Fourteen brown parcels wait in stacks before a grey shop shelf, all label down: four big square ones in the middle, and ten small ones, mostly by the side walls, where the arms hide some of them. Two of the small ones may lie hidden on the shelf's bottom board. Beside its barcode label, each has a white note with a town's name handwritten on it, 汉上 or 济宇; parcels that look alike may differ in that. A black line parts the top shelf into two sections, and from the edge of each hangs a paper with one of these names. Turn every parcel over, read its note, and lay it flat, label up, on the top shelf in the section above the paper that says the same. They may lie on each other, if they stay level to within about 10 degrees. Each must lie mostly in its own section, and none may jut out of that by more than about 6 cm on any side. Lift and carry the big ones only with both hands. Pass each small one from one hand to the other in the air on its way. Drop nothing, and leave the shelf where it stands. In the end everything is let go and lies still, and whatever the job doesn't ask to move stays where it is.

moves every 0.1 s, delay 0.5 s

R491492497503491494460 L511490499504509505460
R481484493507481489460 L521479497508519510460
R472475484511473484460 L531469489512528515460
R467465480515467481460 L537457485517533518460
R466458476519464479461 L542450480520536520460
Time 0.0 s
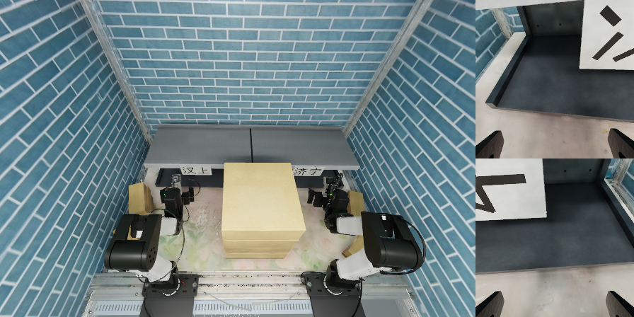C550 R599705373508546589600497493094 L429702373481541589598512515094

R464457472521463478480 L543450476522538521480
R462461468520462478500 L544452471522539521500
R460466465519461478500 L544456468522539521500
R461469464519462478500 L546459465522539520500
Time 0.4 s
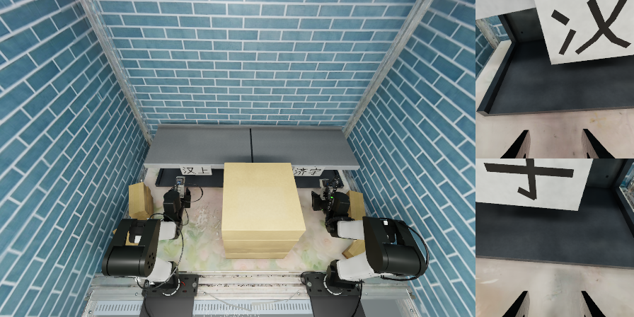C550 R593703369497543590599488509036 L434700370494537593598519499036

R461473462519462479500 L546465461521539520500
R461476460518462479500 L545469457521538520500
R462476460518463480500 L543470454521537520500
R463472461520464480500 L541471452522537520500
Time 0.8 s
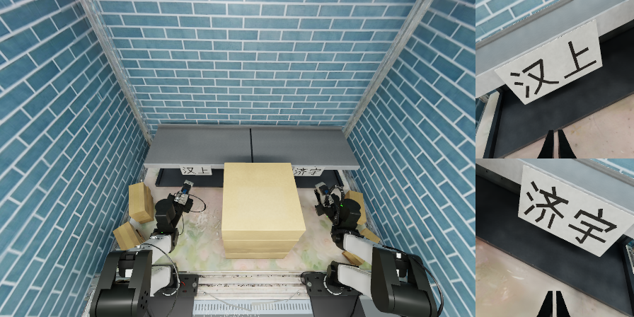C550 R584688362474525593586463534003 L445685363522518596588540473003

R465466462522464480500 L539471452523536520500
R467466461523465481500 L536469453524536520500
R468467460523466482500 L535467453526535520500
R468469460524467484500 L531470456527534519500
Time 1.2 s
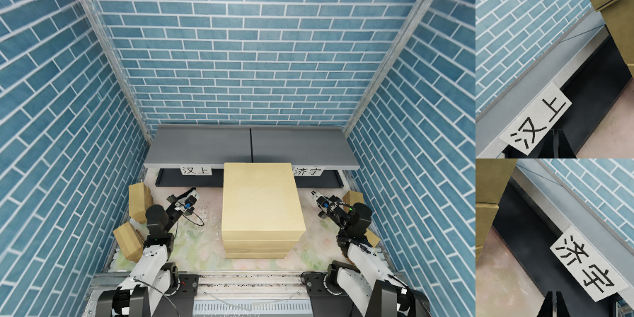C550 R574677352448514584560436548003 L456670352552501585565564459003

R468469460524468486500 L528475459527533519500
R470471464521471489500 L522482473523528515500
R472473467519474491500 L518488485519524512500
R478478475513480494500 L518496495510517507500
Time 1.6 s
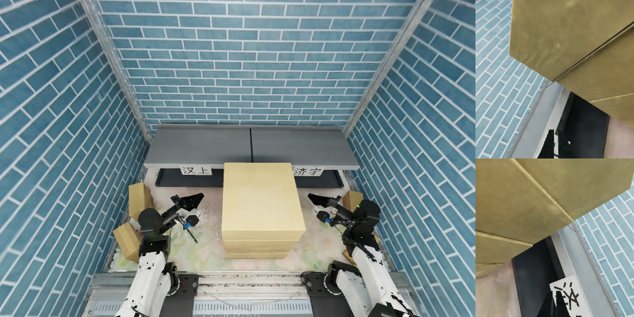C550 R564664341423509563524412541003 L469657337581494558532588464003

R483483482508485496500 L519498499504512504500
R490492488502491499500 L515498498501507502500
R494497491499494500500 L507500500499503501500
R497500492497496501500 L501501502
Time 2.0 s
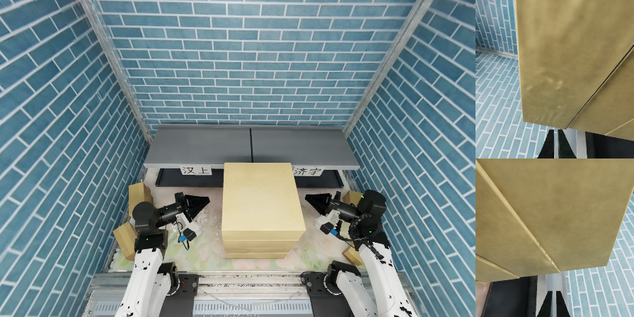C550 R556653333411508544502402521003 L475649329594496534510598484003

R497500493496497502500 L501502502496499500500
R497498492497497502500 L501501502496500500500
R497498493496497502500 L501501502496500500500
R498499495496497502500 L500500502497499500500
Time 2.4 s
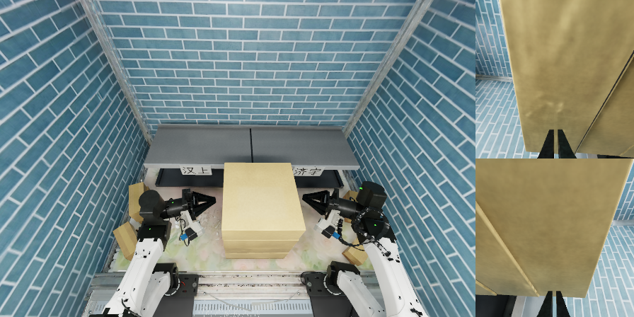C550 R552648329406509533493401507003 L480647328598498521504600492003

R499499496497498502500
R499498497
R500498499
hold
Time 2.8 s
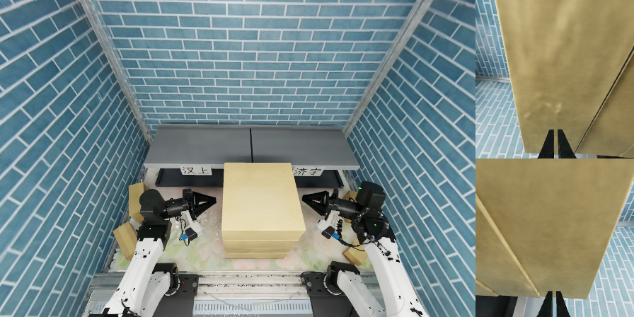C550 R552648329406509533493401508003 L480648328598499521503600491003

hold
hold
R493497506501502500500 L507499505501498500500
R485493512501504501500 L514500510500496500500
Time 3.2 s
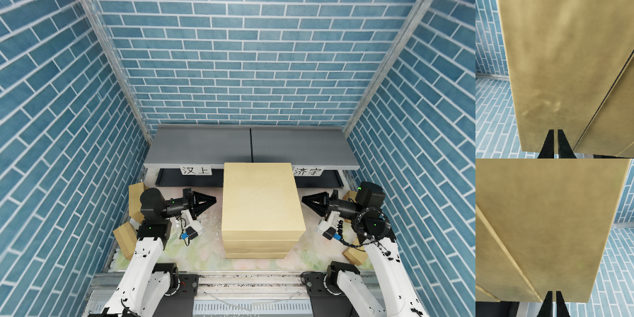C550 R551648328405508530495401510003 L480648328598499521503599488003

R481498508500501500500 L517500506500499500500
R484505504499500500500 L515501503499501500500
R491506501498499500500 L509502499499503500500
R495507499498498501500 L506500496500504500500
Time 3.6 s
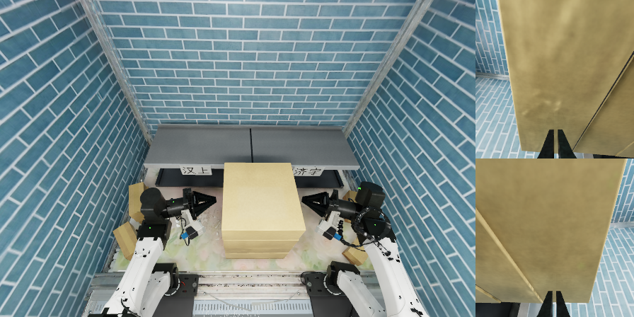C550 R551648327405508530495401511003 L480648329598499522504599488003

R495508496496497501500 L505502494497505500500
R494509494494496501500 L505504493495505500500
R495497493490496502500 L505492493490505498500
R495485493485497504500 L505481493486505497500
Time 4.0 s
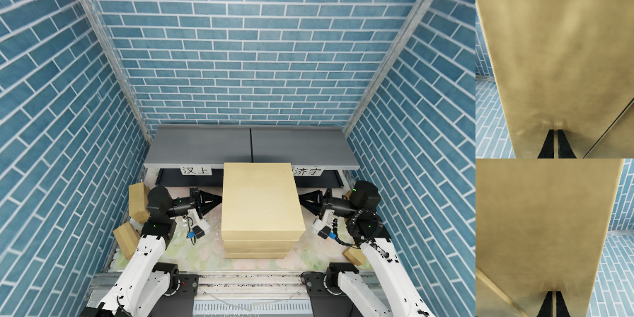C550 R545645327404507525495401510003 L485648329598499520503599487003

R495469493475497507500 L505465494475505495500
R495457494466498509500 L505455494467506493500
R495452496462497511500 L504451493463506491500
R495453496461497512500 L504455494460507491500
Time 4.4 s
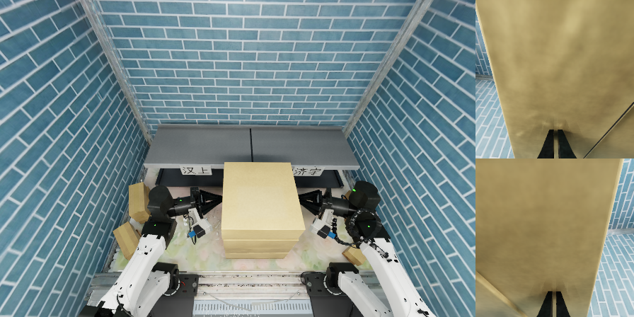C550 R545645327404507526496401511003 L486648329598500521503599486003

R495460497460496512500 L504461495459508491500
R495461497460496513500 L504462496460508491500
R495465498460495513500 L504467495460508490500
R495468498461495513500 L503471496460509491500
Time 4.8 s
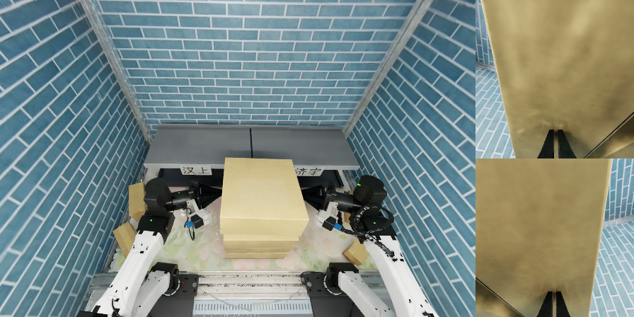C550 R545635328404506526503405532003 L486637331598499521508594466003

R495472498463494513500 L503476495461509491500
R495476498464494513500 L503478496463510491500
R495482499464494513500 L503485495463510491500
R495485499464494513500 L503489496463510491500
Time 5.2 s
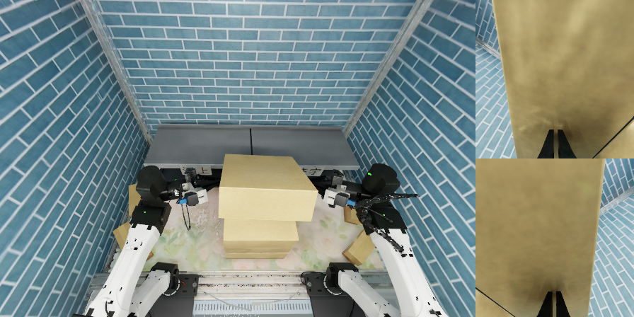C550 R545622330404503526516425564003 L486624332598497521516574435003

R495490500464494513500 L503490495464509491500
R495495501463494513500 L502490495465509491500
R495501503462494512500 L502492495466509491500
R495502503462494512500 L502494496466509491500
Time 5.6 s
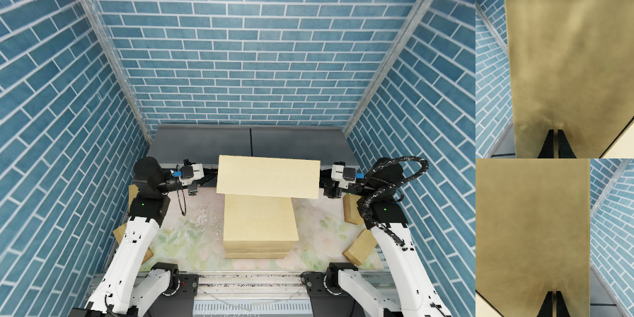C550 R545616332403499525523459588003 L486618335598496520520541411003

R495505504461494512500 L503498496465509492500
R496507504461495512500 L503503496464508492500
R496508504461496511500 L502507496464508492500
R496509504462496510500 L502510497465507493500
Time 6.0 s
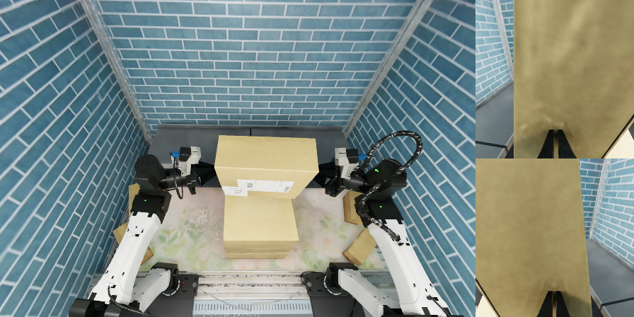C550 R545613334403494524524497597003 L486617337598494519519500402003

R497506503473497508500 L502507496474506495500
R497504503482499506500 L502504495484505497500
R497502501491499504500 L502502493493505498500
R497500500497500502500 L502502493498504499500
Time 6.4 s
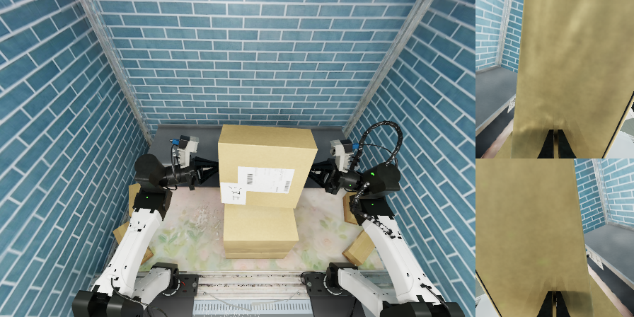C550 R545616337403492523517544588003 L486617339598492519514457411003

R497500500 L502502493501504500500
R497500500 L502501493503504500500
R497500500 L502501493503504500500
R497500500 L502501494503504500500
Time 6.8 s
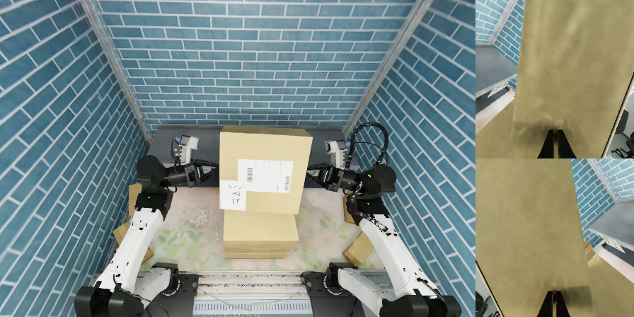C550 R545617338403491523512565575003 L486618339598492520510437423003

R498500500 L502500494503503501500
R498499500503501501500 L502500495503503501500
R498499500503501501500 L502500495503503501500
R498499500 L502500495503503501500
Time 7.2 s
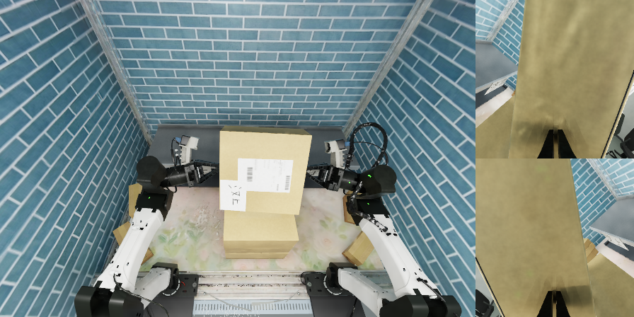C550 R545617338403491523511568573003 L486618339598491520509434425003

R498499500 L502500495503502501500
R498499500 L502499495503502501500
R498498500 L502500495503502501500
R498498500 L502500495503502501500
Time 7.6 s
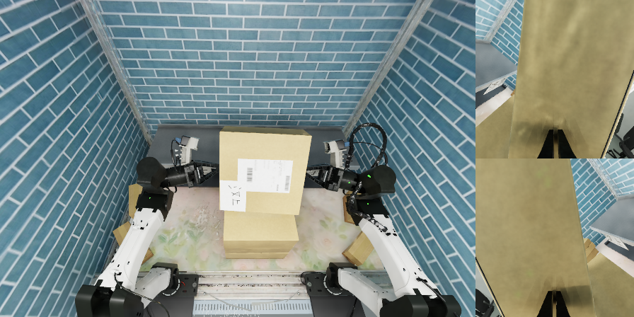C550 R544618338403491522511568573003 L486619339598491519508434425003

R498498500 L502500495503502501500
R498498500 L502500495503502501500
R496494499500500500500 L504493489502506501500
R495491498497499500500 L506486483501509501500
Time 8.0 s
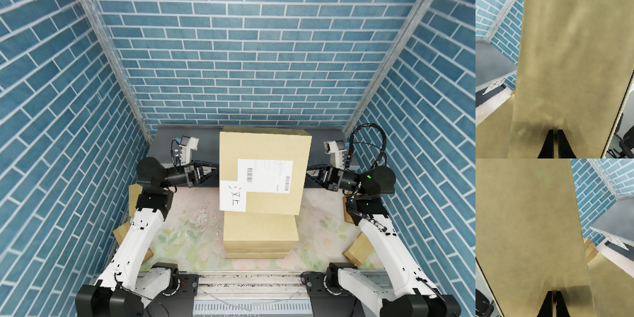C550 R544618338403491522511567573003 L486619339598491519508434425003

R489490502491500503500 L500484482495510500500
R484488504487501505500 L494483483490509499500
R473489506481499507500 L484489489483505498500
R467488508477498508500 L477492493478503498500
R460487511475496509500 L472497501475498496500
R458486512474495509500 L469502508472495494500
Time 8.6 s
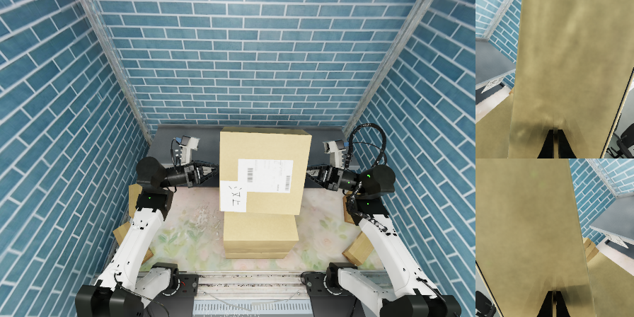C550 R544617338403491523511570571003 L486618338598491517507433426003

R454487515474494510500 L466506516469491492500
R450487516475493510500 L464507521467489490500
R449488519476492509500 L464507524469488489500
R449488520478492508500 L466507526472487488500
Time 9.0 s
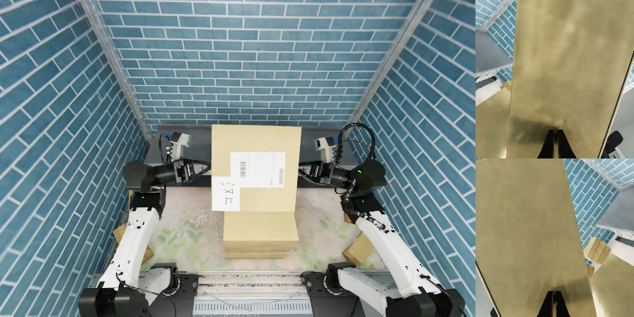C550 R537616341404490525505583556003 L478614338598491519505421438003

R450487521481493507500 L470506528475487487500
R450486520483493506500 L473503529478487488500
R450487521486494505500 L476500531481487490500
R450490522487494503500 L479500531483488491500
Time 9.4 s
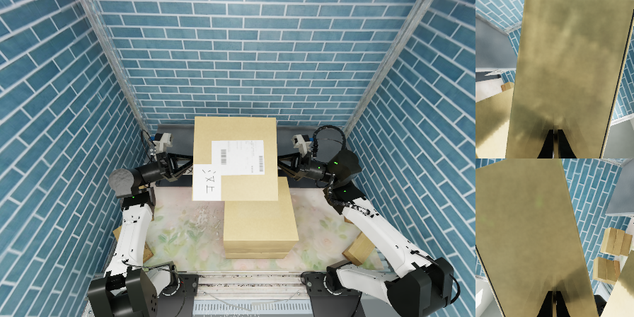C550 R523618349404490525497597526003 L464616345593491536504406466003

R451495523490496500500 L483504533485490494500
R451499524491497498500 L487507533487492497500
R453502523494499495500 L492509534490495503500
R453504522497500493500 L496510534492496508500
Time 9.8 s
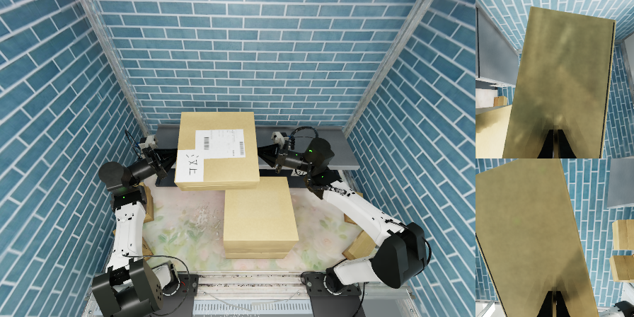C550 R510621362404493526492600499003 L451618357582490557494401491003

R454505521500501490500 L501513534496500516500
R455507521503502488500 L507515533499504522500
R458508520506503486500 L515519531503511528500
R460510518508503485500 L521521527505517532500
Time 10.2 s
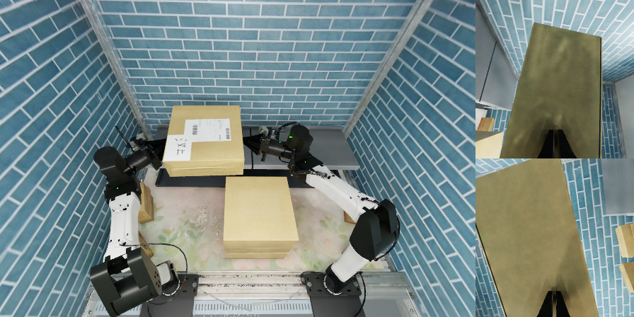C550 R499623376405498530492598483003 L440619371568494573485401506003

R461510514510502485500 L526522522507523533500
R461510510511500486500 L531522518509527532500
R460509506513498489500 L533525516510530528500
R459508503516497493500 L534528515510532524500
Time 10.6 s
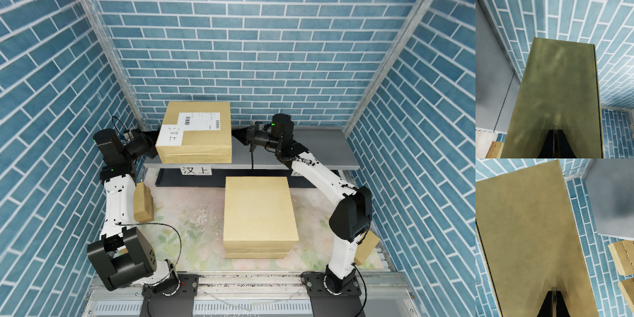C550 R490628391408510538501597476003 L430624386557508582497401512003

R459513496515494496500 L535532513510531518500
R459517490514492498500 L536533510509529514500
R461515485513490500500 L539529502508525507500
R462515483512489502500 L541521498508522503500
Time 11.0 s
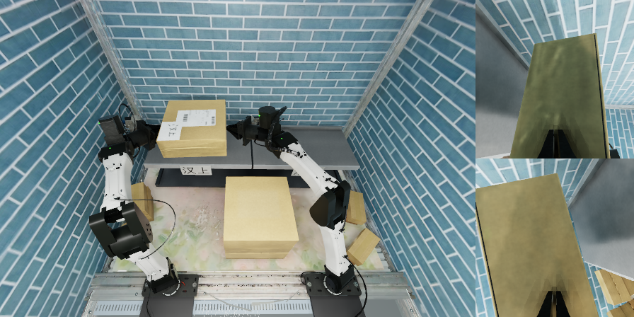C550 R486634404416524549514596476003 L426632399556525579530405509003

R463510480512488504500 L542513494507519499500
R463503478512488506500 L542511494507518497500
R464497476511487506500 L541510495505517496500
R465490475512487507500 L540511494504516495500
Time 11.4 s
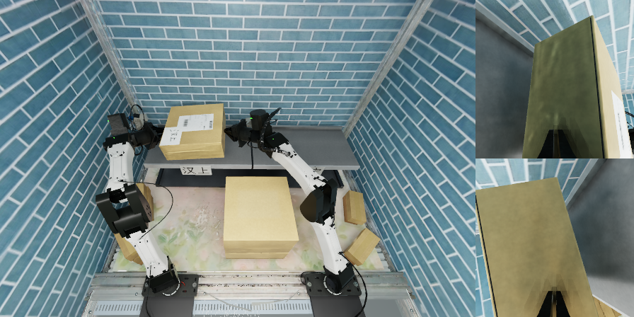C550 R484645410422532554523595478003 L423647408559537571552414501003

R465491475511487507500 L539516493501515494500
R465498476509487506500 L539525492498514493500
R467503474507488504500 L540523490496514492500
R469508473505488502500 L541522489495514491500
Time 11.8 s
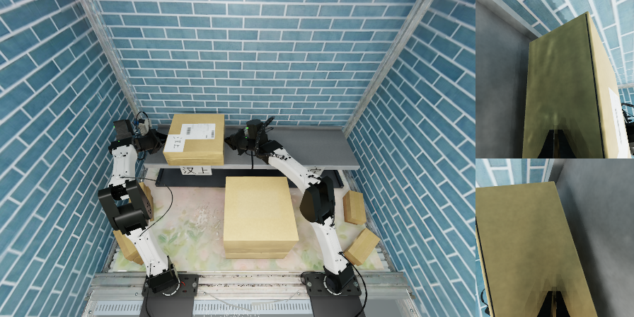C550 R484661411425538554528592474003 L423657409560540569556417499003

R474510476503490499500 L537523489494512493500
R478513479501493497500 L532523491493510494500
R488517487500497495500 L522524492492506497500
R497521494499501493500 L512527493491502499500
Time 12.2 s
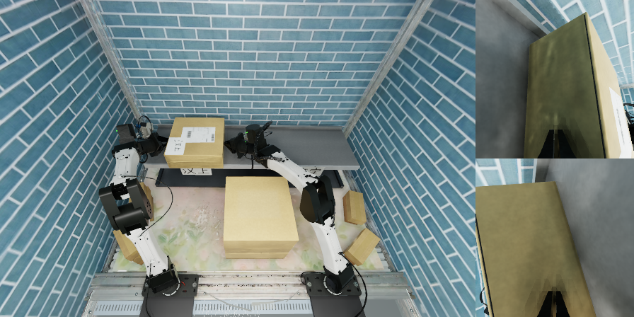C550 R483665411425536555527593476003 L422662410559540570558419497003

R505517497498501493500 L505524491490501500500
R512511499498501493500 L498519489490501500500
R519497496500500495500 L490504489493501500500
R526482495503500497500 L481488491497501500500
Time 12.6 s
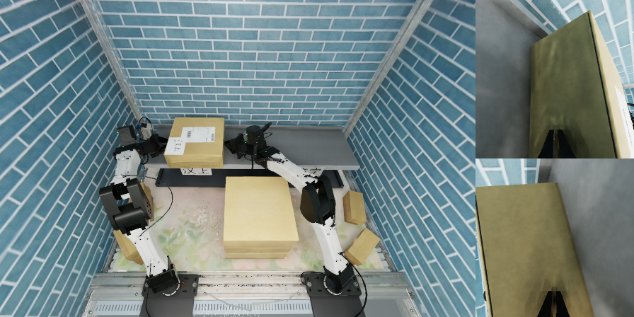C550 R483665412425534556526594478003 L422663410559539571559419496003

R525477497504500498500 L482486493
R520476499504500499500 L486491493
R516477504506501500500 L493502493
R515479505506501500500 L497505494
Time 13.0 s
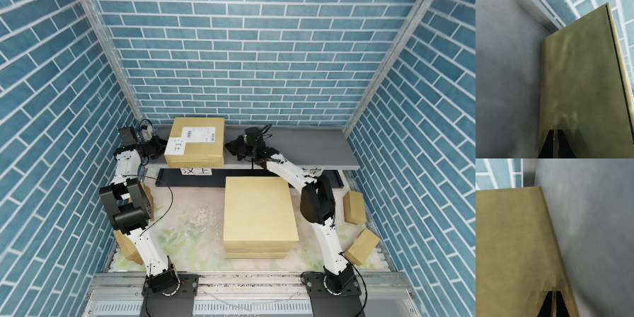C550 R484669411428539557529592474003 L422666409557543570560420501003

R515478506506501500500 L497504496
R515476506506501500500 L496502497
R513478506506502500500 L496500499
R508482503505501501500 L498498500
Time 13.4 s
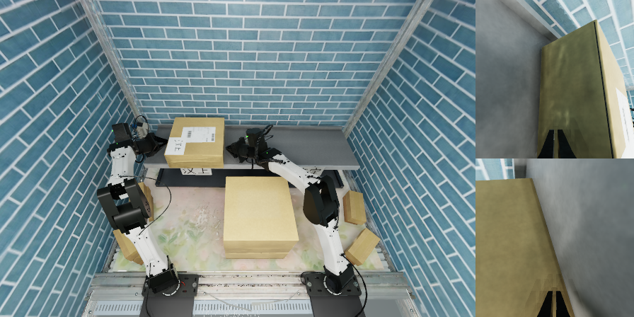C550 R485670408427542554532591472003 L418662409556544570561421501003

R502491501 L500498500
hold
R498506501
R498506501
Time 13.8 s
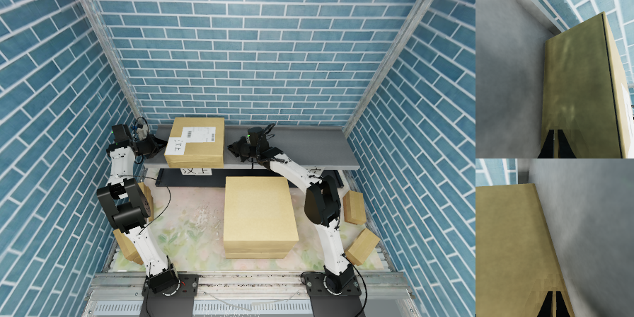C550 R488668409428542555532591473003 L418664407558545568560420502003

R498505501
R498503502
R498502502
R499503501
